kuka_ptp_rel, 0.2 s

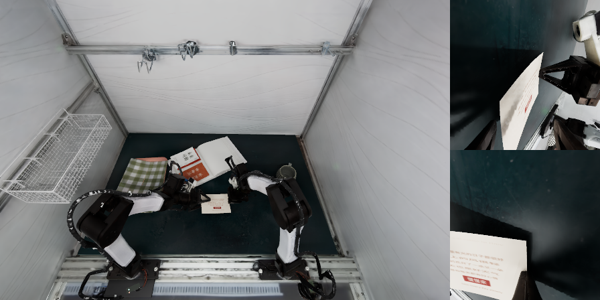R joints 23 110 63 -35 -26 19, 292 -89 13, -6 46 -88, 11 -88 -47, 0. L joints -28 98 40 8 41 -52, 270 34 55, 11 -81 -58, 10 -57 81, 62. Camera -106 -63 915, 63 0 -78, 0 -100 0

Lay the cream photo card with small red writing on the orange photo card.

R: PTP_REL {A1 0.04, A2 0.00, A3 0.10, A4 -0.22, A5 0.25, A6 0.01}
L: PTP_REL {A1 0.00, A2 -0.01, A3 0.06, A4 0.01, A5 0.01, A6 0.01}
L: GRIP(62.5)
